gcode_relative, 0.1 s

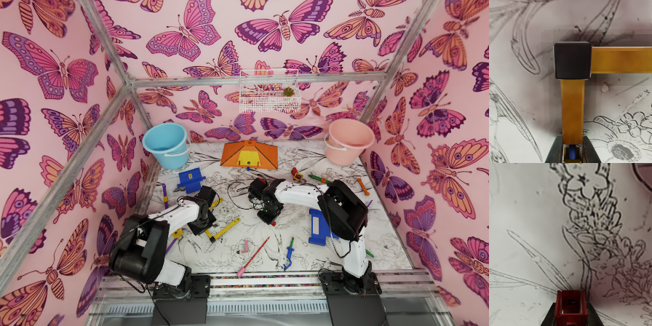R 251 -33 16, 0 0 -100, 72 -69 0, 19. L 221 252 18, 11 9 -99, 62 -78 0, 14. Camera -118 65 872, 63 0 -78, -2 -100 -2

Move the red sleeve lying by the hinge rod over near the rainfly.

T1 G91 G1 X8.6 Y-1.7 Z6.3 A0.1 B0.1 C-0.4 S14.8
T2 G91 G1 X0.0 Y0.0 Z0.0 A0.0 B0.0 C0.0 S0.0
